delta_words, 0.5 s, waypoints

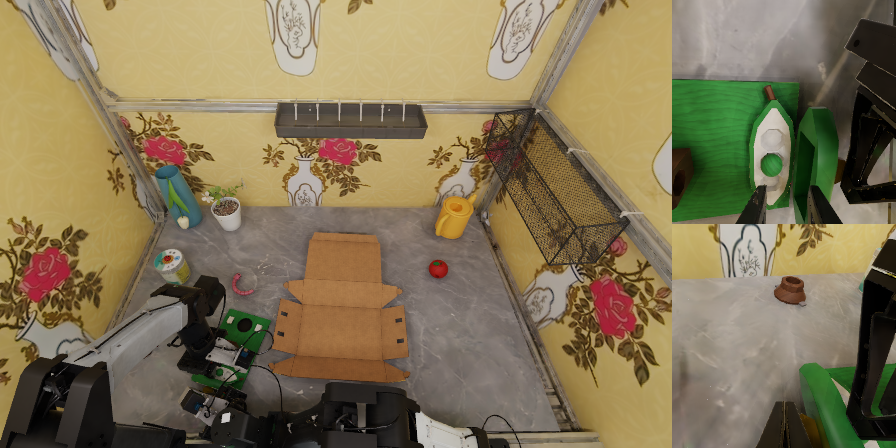R -292 802 186, -82 30 48, 45 -17 88, 0. L -273 786 239, 7 98 -21, -23 -19 -96, 24. Camera 845, 1 75 66, 100 -1 0

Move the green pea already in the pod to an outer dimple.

L right 2 down 24 away 9 tipaway 1 ccw 3 close 1
